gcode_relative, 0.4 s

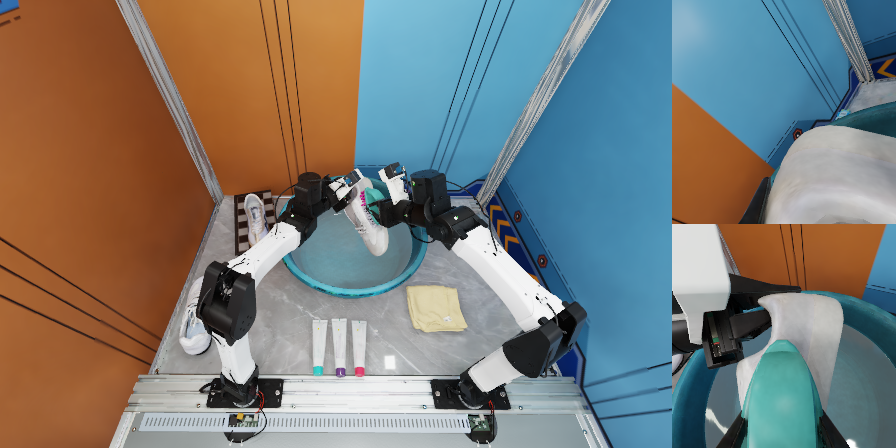R 395 -48 334, 65 58 -49, 57 -80 -19, 45. L 499 16 329, 74 -67 -9, -59 -57 -57, 16. Camera -124 57 882, 64 1 -77, 1 -100 0

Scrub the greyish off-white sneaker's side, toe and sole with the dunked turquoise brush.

T1 G91 G1 X33.8 Y9.1 Z26.8 A1.4 B-2.3 C-1.1 S34.2
T2 G91 G1 X2.2 Y3.2 Z0.7 A0.0 B-0.5 C0.0 S0.0
